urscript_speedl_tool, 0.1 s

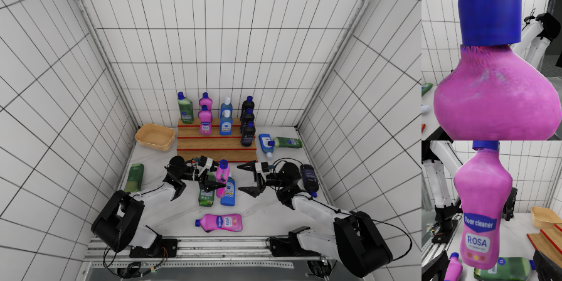R 123 641 337, -100 -2 6, 6 -4 100, 92. L 46 616 327, 99 -7 -13, -13 -4 -99, 71. Camera 889, 0 76 64, 100 1 0

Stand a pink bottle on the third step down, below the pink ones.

speedl(in_tool([-0.001, -0.005, 0.003, 0.00, 0.00, 0.00]), a=5) # right
rq_move(0) # right
speedl(in_tool([0.000, 0.000, 0.000, 0.00, 0.00, 0.00]), a=5) # left
rq_move(111) # left
